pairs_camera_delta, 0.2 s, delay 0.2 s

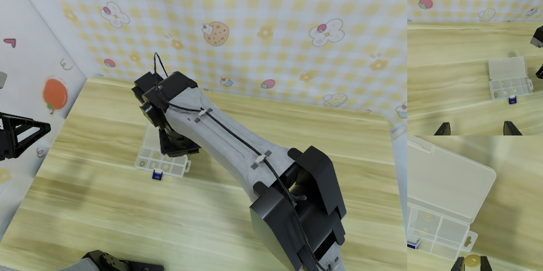R -43 38 584, 4 41 91, 99 -17 3, 15. L -319 -18 430, 44 -23 87, 90 20 -40, 49. Camera 615, -6 -42 -91

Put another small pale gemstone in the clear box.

R: position x=-23 y=+13 z=+17 rotation rx=-1.2 ry=+1.6 rz=+1.4 grip=-15 | L: grip=-1
